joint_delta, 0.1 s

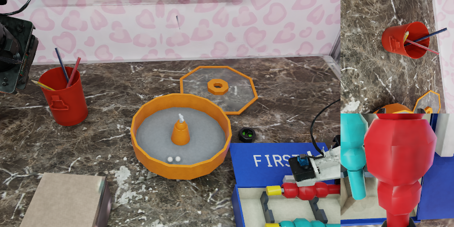R joints 3 72 50 -65 3 -85, 203 -304 93, 7 -4 -100, 100 -4 7, 15. L joints -20 80 84 -60 -18 -93, 342 233 264, 62 10 -78, 78 -24 58, 27. Camera -56 19 543, 71 -4 -70, -6 -100 0

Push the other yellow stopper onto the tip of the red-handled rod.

R502515450570498507485 L500500500500500500501
